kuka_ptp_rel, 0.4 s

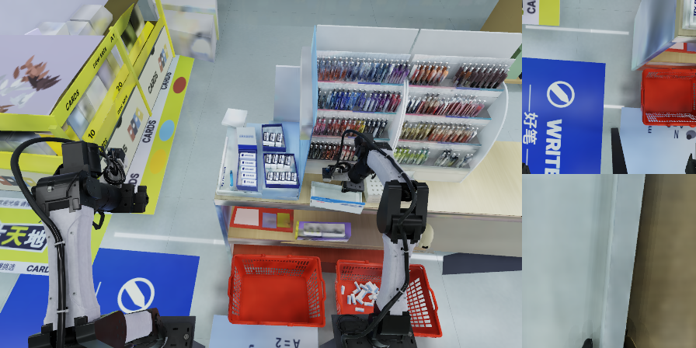R joints -2 136 112 -61 -11 -86, 478 -296 17, 9 20 -98, 99 -10 7, 16. L joints 11 78 97 -84 6 12, 277 350 297, 44 -1 -90, -2 -100 0, 92. Camera -94 16 955, 56 -1 -83, -1 -100 0

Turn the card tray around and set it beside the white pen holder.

R: PTP_REL {A1 0.01, A2 0.00, A3 -0.11, A4 0.14, A5 -0.02, A6 0.01}
R: GRIP(15.2)
